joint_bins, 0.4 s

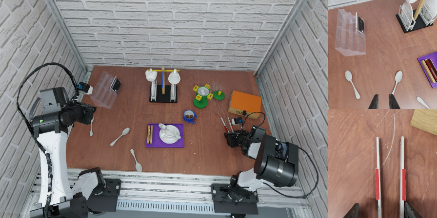R joints -22 85 16 20 -29 -26, 292 -336 16, 70 24 -67, 28 -96 -5, 54. L joints 18 55 69 -63 24 26, 250 312 289, 68 -20 -70, -29 -96 -1, 14. Camera -150 -5 932, 54 3 -84, 4 -100 -1

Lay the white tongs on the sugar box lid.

133 143 131 142 131 130 150 128 128 128 128 128 128 38
